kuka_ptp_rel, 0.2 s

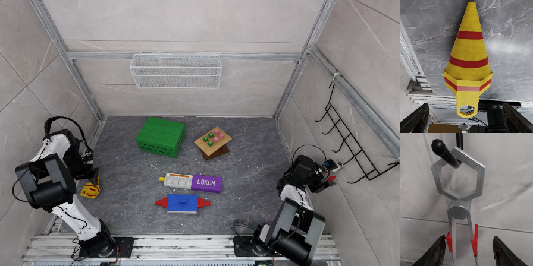R joints -32 72 27 28 49 13, 216 -591 187, 13 -97 -19, -99 -13 -1, 55. L joints 27 105 81 -85 -7 19, 225 445 97, -34 -4 -94, 12 -99 -1, 87. Camera -138 -54 877, 65 -1 -76, -1 -100 1

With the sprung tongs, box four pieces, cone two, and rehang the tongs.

R: PTP_REL {A1 -0.67, A2 1.26, A3 0.35, A4 1.14, A5 -0.52, A6 -0.39}
R: GRIP(54.7)
L: GRIP(88.0)
